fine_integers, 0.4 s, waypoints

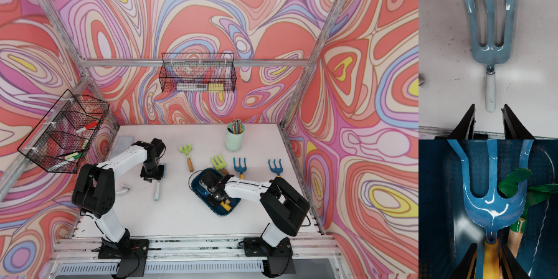R 214 -91 31, 22 10 -97, 72 -69 9, 31. L 289 213 78, -5 6 -100, 1 -100 -6, 37. Camera -126 -54 899, 64 -1 -77, -1 -100 0
21445,-9051,3106,-28595,-12331,-3734,3145,28884,21328,7819,-30800,-118,745,3721

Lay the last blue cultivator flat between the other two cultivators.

21109,-9731,2170,-28740,-12455,-3322,760,28942,21314,7736,-30756,-38,643,3728
